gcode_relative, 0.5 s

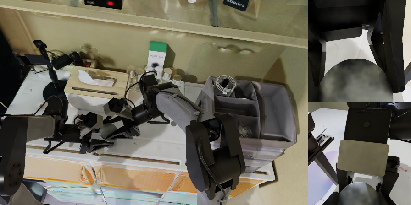R 285 96 85, -38 84 -40, 92 39 -6, 53. L 284 94 36, 16 -95 -26, -98 -18 4, 49. Camera -8 -2 698, 56 -5 -82, 8 -99 12

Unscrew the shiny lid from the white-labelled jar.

T1 G91 G1 X-16.9 Y-18.3 Z17.4 A-0.5 B-3.3 C-12.5 S12.8
T2 G91 G1 X2.5 Y1.6 Z-5.2 A0.9 B-0.2 C0.9 S6.9
